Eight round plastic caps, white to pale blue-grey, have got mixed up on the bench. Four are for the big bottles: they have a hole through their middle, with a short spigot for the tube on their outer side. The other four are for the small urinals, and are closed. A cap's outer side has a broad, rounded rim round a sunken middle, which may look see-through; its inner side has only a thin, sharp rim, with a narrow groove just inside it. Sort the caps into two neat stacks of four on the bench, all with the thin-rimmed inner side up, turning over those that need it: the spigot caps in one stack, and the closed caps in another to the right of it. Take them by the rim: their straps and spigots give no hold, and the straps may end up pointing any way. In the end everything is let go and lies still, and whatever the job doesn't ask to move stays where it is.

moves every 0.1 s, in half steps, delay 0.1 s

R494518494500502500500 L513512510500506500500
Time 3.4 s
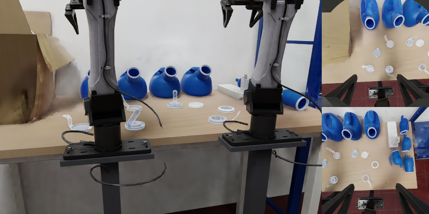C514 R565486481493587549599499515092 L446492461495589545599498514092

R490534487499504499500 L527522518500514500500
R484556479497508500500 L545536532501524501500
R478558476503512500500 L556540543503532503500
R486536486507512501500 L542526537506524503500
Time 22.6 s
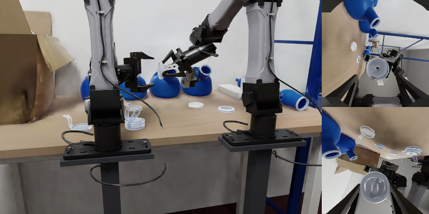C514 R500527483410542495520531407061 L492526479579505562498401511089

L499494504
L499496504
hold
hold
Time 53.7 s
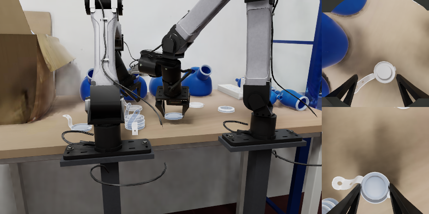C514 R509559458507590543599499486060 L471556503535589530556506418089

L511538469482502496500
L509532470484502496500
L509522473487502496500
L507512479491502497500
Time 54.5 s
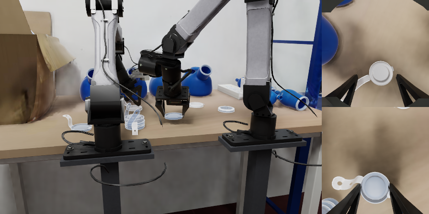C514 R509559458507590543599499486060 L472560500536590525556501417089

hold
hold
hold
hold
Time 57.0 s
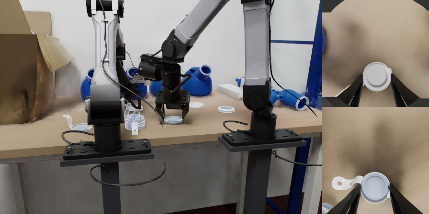C514 R509563458507590542599499487066 L473564498537590524555499416062

R499478501500500500520 L504428504
R494458503 L509398505
R492430509 L511400497497496494490
R486402514 L514408486494490486490
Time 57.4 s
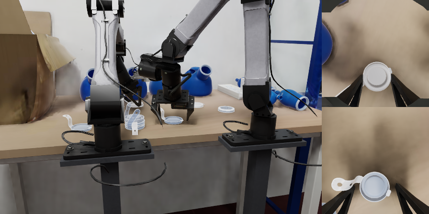C514 R509562459508591542599498487090 L474560500537590523555499417062

R490408513 L511426480494490486490
R499426510495504509500 L516432477491484475490
R509446505487506510500 L518430478489478465490
R510450510479512522500 L522422480486474456490
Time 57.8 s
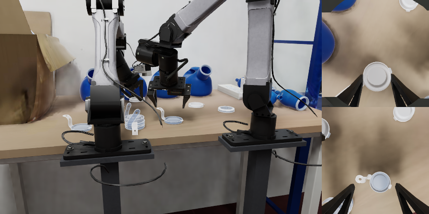C514 R507552462505591541599501485090 L476555498541589520559491420062

R500446511474514533500 L522420477485470452490
R493444513473516540500 L522420474483470451490
R487444510470516543500 L523420473483468448490
R485446507470516546500 L526424467482470447490
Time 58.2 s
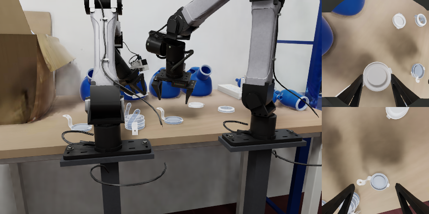C514 R510548466497595530596512473090 L479550496555581520566473430062

R482446507468516547500 L526430464480470445490
R482446507470514549500 L526430467482470447490
R479442508470514549500 L525428471482468447490
R478442509470514549500 L524424478486468448490
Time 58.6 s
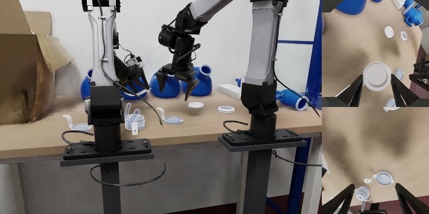C514 R511545470481597516588524459090 L483546490569570520567449446062

R478440509470516549500 L522422485489468448490
R478442509469516550500 L521422490492468448490
R478448509467516549500 L520422491492468448490
R478452509464518549500 L518422493495468448490
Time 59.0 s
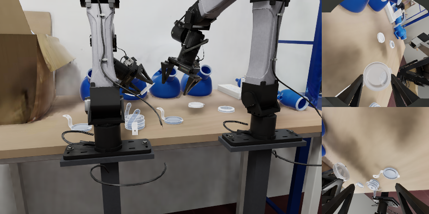C514 R511539474462592507576536447090 L487542486579557524562429465062

R478452509464520549500 L517422497495468448490
R478450509463520550500 L517422500495468448490
R476448510464520552500 L514420505496468449490
R473448510464520552500 L513420507498470451490
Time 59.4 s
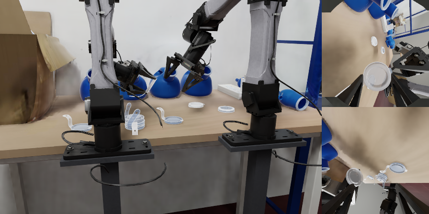C514 R512537477444583499562541433090 L490539482584542534549414485062

R475446509464520552500 L513418510500472450490
R472444512464520552500 L513418512502472452490
R475444515466522553500 L516418512502472452490
R473446516466522553500 L519414512506472453490
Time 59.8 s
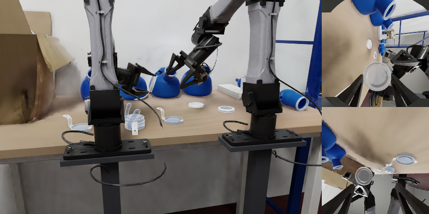C514 R511534479428570494545539420090 L492537480584528546529404505062

R473448516467522554500 L517412517508470455490
R475456512467518549500 L512420520509470462490
R476460508470514543500 L509430522508472466490
R480464506479510533500 L500440520511478477490
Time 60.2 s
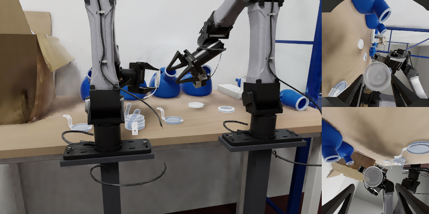C514 R510530482415553495527535410090 L496532479582514555507401514062

R479466502486504526500 L502448518515484487490
R477470500490502519500 L503456517517490494490
R476470502495500514500 L509466514516492498490
R476472499495500511500 L507472513514492500490
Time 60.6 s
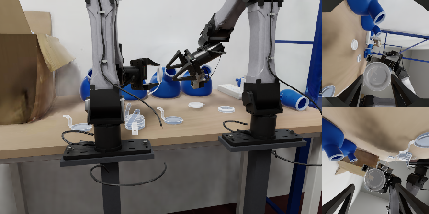C514 R508529483411546496521532408090 L498528480581508559499401515062

R480476498495498511500 L503474511513492501490
R481476493495496511500 L497476511513492501490
R483478492496496510500 L495476511513494501490
R483478492496496510500 L495476509514494503490
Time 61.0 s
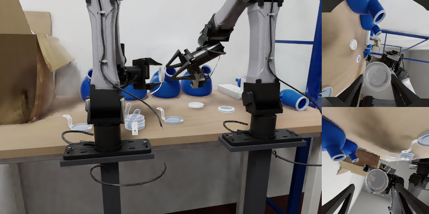C514 R508528484411546497519532407090 L500528481580508559499401515062

R483478492496496510500 L495476509514494503490
R484480493497496509500 L495476509514494503490
R491484497499498507500 L496476507514496503490
R494486500 L497478506513498501490
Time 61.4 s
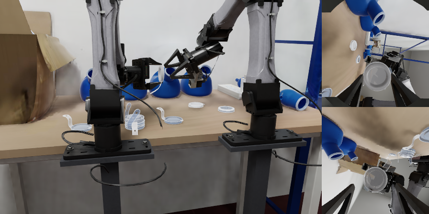C514 R506527483410543495520530407090 L499528481579507561498401514062

R499490501 L499482504510498501490
R500492503 L500484503507498501490
R500494503 L500488503
R500496503 L500490500
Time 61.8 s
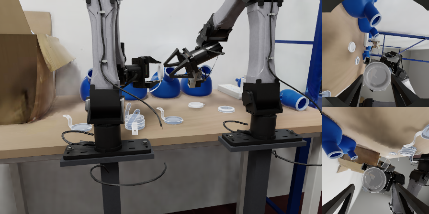C514 R506526483409541494519530407090 L499526482578506562499401511062

R500496503
R500496503
R500496503
hold
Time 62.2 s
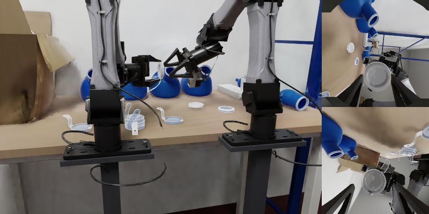C514 R506526483409541495519530407090 L499525482578505562499400509062

hold
hold
hold
hold
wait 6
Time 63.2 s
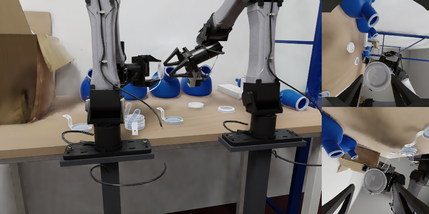C514 R505526483409541495519531407090 L499525482578505562499400509062

hold
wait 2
R477502498
R455504495
R459504497
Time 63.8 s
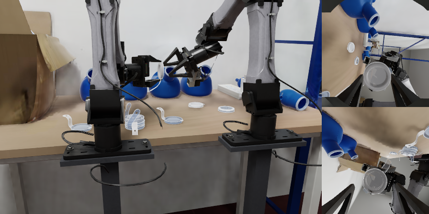C514 R504525483409541494520531407090 L499525482578505562499400510062

R479508499
R502514504496506496500
R507518501496506496500
R507518498496504496500
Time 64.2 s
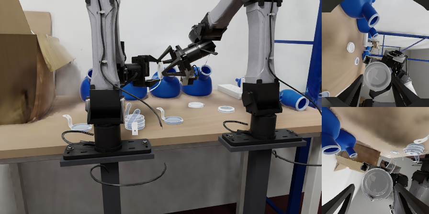C514 R499524483409540494521533408090 L499525482578505562499400510062

R506516497496504496500
R506514497496504496500
R504510498
R503504500499502499460
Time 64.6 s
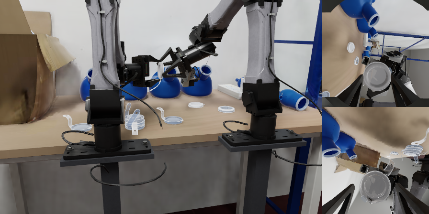C514 R499526483409542495520531407090 L499525482578505562499400510062

R501500501500500500460
R501500501500500500479
R500500500500500500489
R501500499500498500489
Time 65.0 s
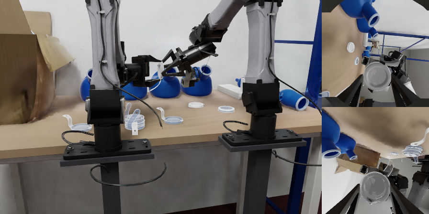C514 R500526483409542495520531407062 L499525482578505562499400510062

R500500500500500500489
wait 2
L500500500501500501529
L500500500501500501529
L500500500500500500519
hold
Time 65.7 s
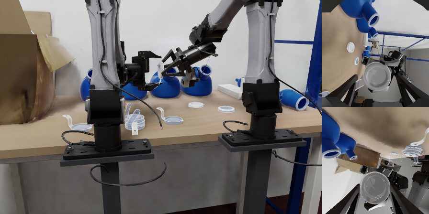C514 R500526483409542495520531407062 L499525482578505562499400509089

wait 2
R517504497 L480502498
R534506496 L460502492
R536524471 L441506474
R530540443 L431512456
R514536439497494503490 L454514450500506500500
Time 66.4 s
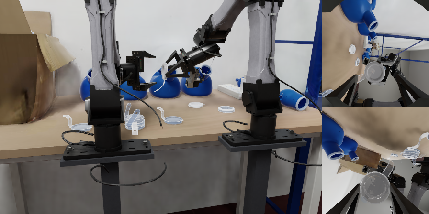C514 R504529482410543497518531407062 L492525482576505564499400509089

R505522457508490497490 L466522437499512510500
R498510479520486491490 L472522431500514520500
R499514475526480481490 L464528422498516534500
R499522466529478470490 L464548416490516540500
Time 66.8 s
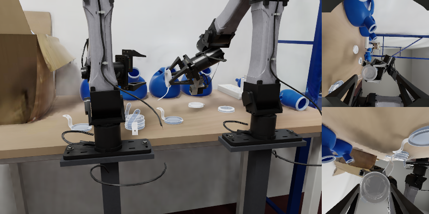C514 R506533476411546495521532408062 L484523476576507564506400504089

R502526463530476463490 L469566414481518543500
R505526466532474458490 L464572410477518547500
R509526470533474457490 L458570396476518551500
R511526474533474454490 L455562385479520557500
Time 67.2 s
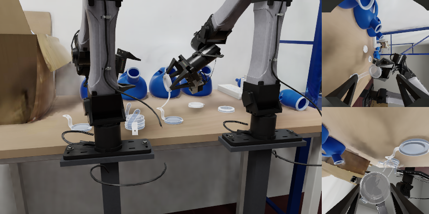C514 R505536470421560493537540416062 L477527471575523563526404503089

R512524476534476455490 L451558378481520563500
R511522477536476454490 L452556374482522565500
R512522479536476454490 L454556375480524564500
R514524480534476453490 L462554386480526558500
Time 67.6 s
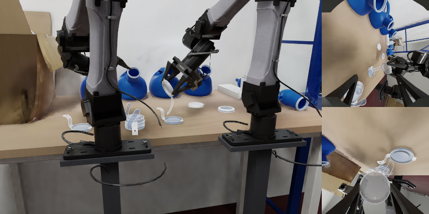C514 R505539465435576495555543429062 L466532462565546561554416505089

R518526481534478453490 L470554402480524550500
R519526483534478453490 L466550420483522547500
R521524484536478454490 L456546436487518546500
R522528485536478451490 L449546446487514546500
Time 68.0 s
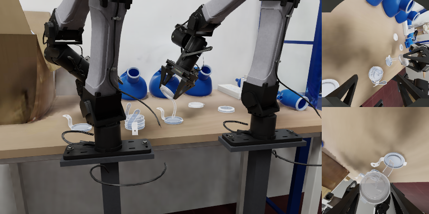C514 R505542461451587502572541443062 L458540451552567553578438502089

R527530487534480450490 L447546452490512545500
R529532487536480448490 L445548456490512545500
R532532489536480448490 L445552462491512547500
R531532491536480448490 L446558464491510547500
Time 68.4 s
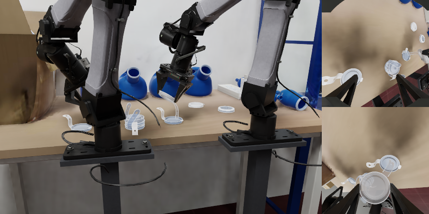C514 R504544457468594512585534459062 L448544446535580548592461498089

R531530497536480448490 L453562468491508547500
R531532499536480446490 L456562471491508547500
R533530504526488456490 L470548479494504533500
R534532505526488453490 L476546485493504527500
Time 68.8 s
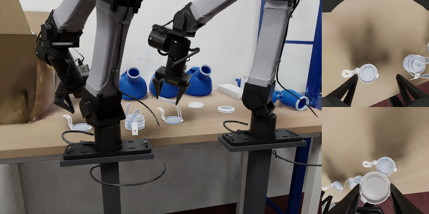C514 R504547454483595525593524473062 L441551443515588545599486494089

R534528508527486454490 L480544489495504523500
R530526504523486458490 L491542489495504517500
R530524506522488463490 L498540493497502509500
R531520508520490464490 L504536496
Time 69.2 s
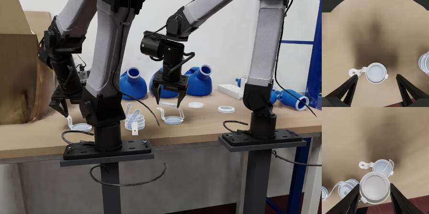C514 R505549454494594534597514481062 L436555442504590544600499492089

R528522505519490466490 L507538496
R526526505514492471490 L511534494496500496500
R526528508509496476490 L514532491494500492500
R524530509508496480490 L517530488493500490500
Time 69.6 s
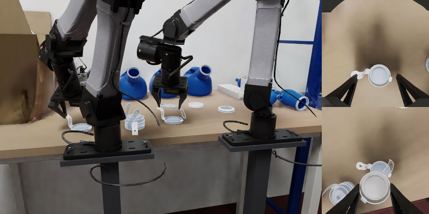C514 R506551454500592539599507485062 L435556443501589546600503491089

R519526510508496483490 L518530487493500490500
R516520510507496484490 L518528487493500490500
R512514511507498487490 L518526487493500490500
R512512511507498487490 L517522488494500492500
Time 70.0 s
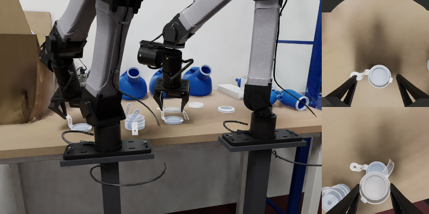C514 R508553454503592539599503485062 L435558443502589545600502491089

R512510511507498487490 L513514493497500494500
R512510511507498487490 L508506497
R509508508505498489490 L503502500
R506504506504498493490
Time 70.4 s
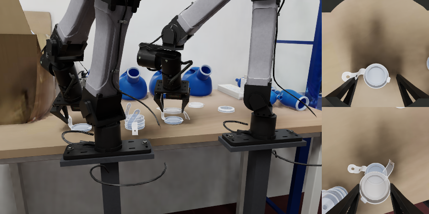C514 R508554454506591540599500485062 L437560441504590543600500491089

hold
hold
hold
hold
